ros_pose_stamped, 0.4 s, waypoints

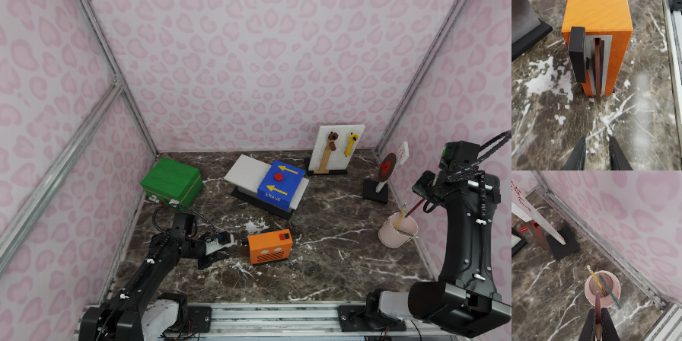R 280 -460 303, 42 -41 -81, -71 -71 0, 6. L 180 162 94, 14 -74 -65, -99 -17 -1, 22. Camera -111 64 887, 64 -1 -77, -1 -100 0
right_pose: {position: {x: 0.2799, y: -0.4602, z: 0.3027}, orientation: {x: 0.879, y: -0.365, z: 0.285, w: 0.116}}
right_gripper: {position: 0.0061}
left_pose: {position: {x: 0.1797, y: 0.1623, z: 0.0940}, orientation: {x: 0.694, y: -0.587, z: 0.322, w: 0.263}}
left_gripper: {position: 0.0221}

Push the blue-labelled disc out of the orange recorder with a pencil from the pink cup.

right_pose: {position: {x: 0.2753, y: -0.4585, z: 0.2542}, orientation: {x: 0.880, y: -0.365, z: 0.283, w: 0.112}}
right_gripper: {position: 0.0000}
left_pose: {position: {x: 0.1798, y: 0.1623, z: 0.0940}, orientation: {x: 0.694, y: -0.587, z: 0.322, w: 0.263}}
left_gripper: {position: 0.0220}
